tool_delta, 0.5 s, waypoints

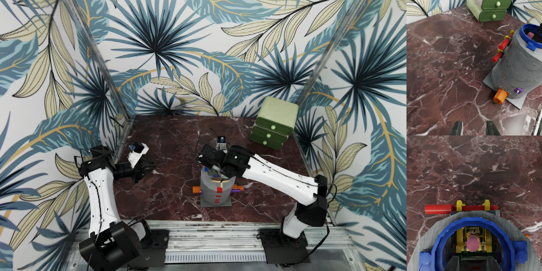R 77 644 340, -2 85 52, 100 2 1, 24. L -202 637 335, 73 50 46, 61 -19 -77, 20. Camera 890, 1 79 61, 100 -2 0

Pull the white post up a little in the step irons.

R496500516499499498501 L500500500500500500501
